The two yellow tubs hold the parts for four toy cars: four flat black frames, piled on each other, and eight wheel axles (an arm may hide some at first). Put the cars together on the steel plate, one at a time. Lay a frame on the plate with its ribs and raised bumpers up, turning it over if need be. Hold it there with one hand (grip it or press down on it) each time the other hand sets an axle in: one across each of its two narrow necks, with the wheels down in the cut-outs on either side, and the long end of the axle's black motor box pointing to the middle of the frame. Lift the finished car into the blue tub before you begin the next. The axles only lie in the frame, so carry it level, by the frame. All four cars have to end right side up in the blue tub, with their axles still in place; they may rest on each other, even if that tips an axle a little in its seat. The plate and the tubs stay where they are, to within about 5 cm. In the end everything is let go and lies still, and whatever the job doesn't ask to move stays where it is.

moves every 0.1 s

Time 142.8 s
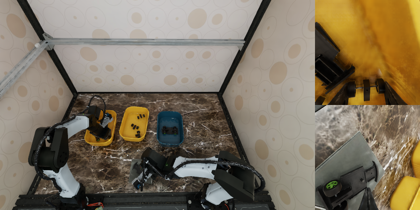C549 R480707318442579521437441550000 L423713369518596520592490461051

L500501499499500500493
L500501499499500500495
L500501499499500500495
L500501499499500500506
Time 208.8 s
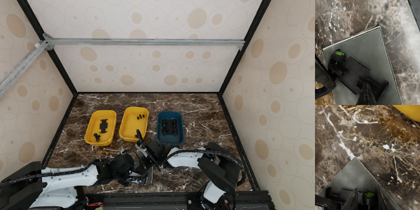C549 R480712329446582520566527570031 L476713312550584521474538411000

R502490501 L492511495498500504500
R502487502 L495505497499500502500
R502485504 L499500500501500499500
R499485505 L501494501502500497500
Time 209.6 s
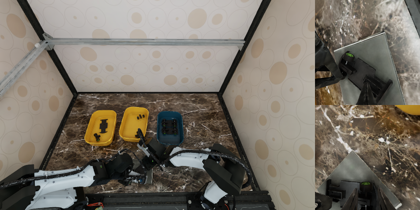C549 R484711328449584518568527568031 L477708313554580524476542412000

R490486507503499503500 L491483496502500497500
R491484508503499504500 L480486493
R491481509503499504500 L471488490
R492475509502500504500 L459493498498497502506
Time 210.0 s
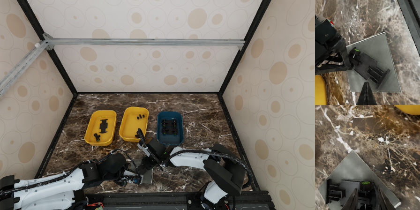C549 R484710328449584518568527568031 L473702312558577527479546414000

R493470509501502504500 L452496506496495503506
R493469506497507506500 L448499524493492504508
R494471502493513508500 L447500534491492505507
R494477494485524511500 L458497543490493503507
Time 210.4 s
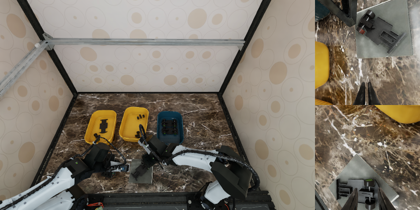C549 R484704328447583519572532562031 L453701323549581533495540409007

R493481489479532514500 L474487548493496500500
R493485485474539516495 L494482557494497498507
R494491480470542516495 L504481564495495497505
R493492481468545517493 L518477571496492496507
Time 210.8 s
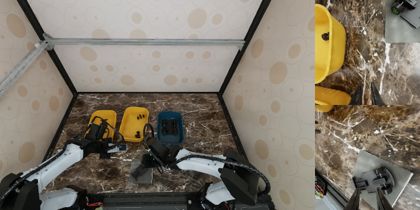C549 R484701323444581517582550530027 L448699339545585529502531405014

R491490484468546519493 L525479573496489496505
R490491487470545518493 L531480573495486496507
R490493489472542518493 L533482572493483497505
R490499494478534515493 L534483570492482499507
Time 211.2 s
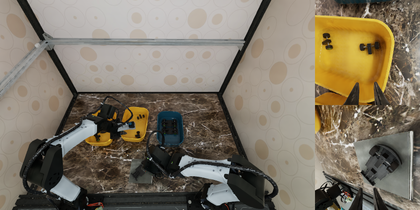C549 R483701315441579516576561478017 L456693365544585530514527405023

R491504498484527513493 L532485569491481500505
R490507503491518510494 L526488566490481500507
R489509506496512508495 L521492564489481501505
R488507507500507506495 L513503551489484501505
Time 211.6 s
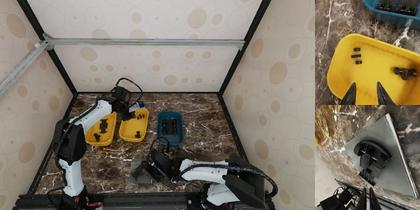C549 R484705313439577517564561454006 L467688391541585533530522407032

R489507507502504504495 L508513540490486502500
R490502506503502503500 L500528520491490502500
R491498506503501503500 L496537512493493502500
R492498506503501502500 L495537505495495502500
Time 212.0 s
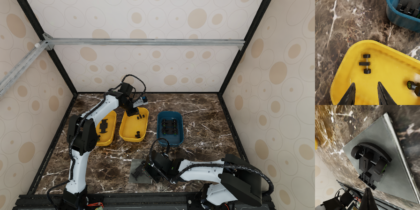C549 R483707314438576518562562452000 L470694401537588530538515409034

R493499505502501502500 L497534505498497501500
R493499505502501501506 L497527506499497501500
R494499505 L497521507
R494500504 L497513508
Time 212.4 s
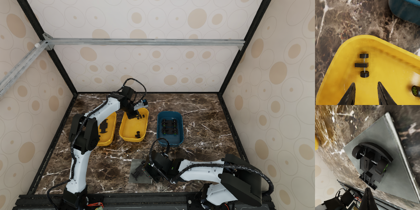C549 R482707314438576518562562451000 L470700401536589528539513409034

R494500504 L497509506
R494500504 L497509505
R494500505 L496509504
R494500504 L496509504
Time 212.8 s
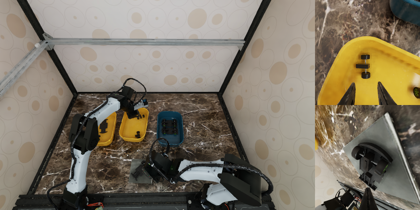C549 R482707314438576518562562451000 L470700402537588529539514409034

R494499504 L496509504
R494497504503501502500 L496509504
R494497504503501502500 L496509504
R494497504 L496509504
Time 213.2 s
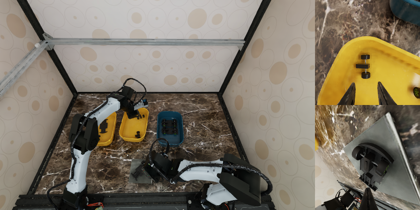C549 R482707314438576519561562451000 L470700402537588529539514409034

R495498504 L496509504
R496499503 L496508503
R496499503 L498505502
R496499503 L499502501
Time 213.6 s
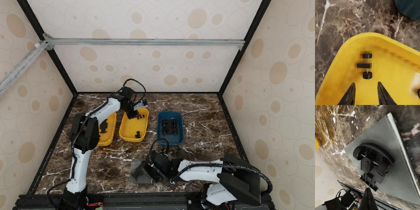C549 R482707314437576519561563451000 L469702403536589529540514410034

R496499503
R496499503
R497499503
R497499502
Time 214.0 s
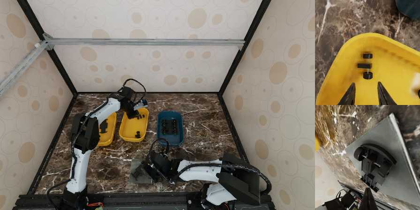C549 R481707314437575520561563452000 L469702403536589530541514410034

R498498501
R498498501
R498498501
R498498501
R498498501
R498498501
R498498501
R498499501
R498499501 L501501500
R498498501 L501503500
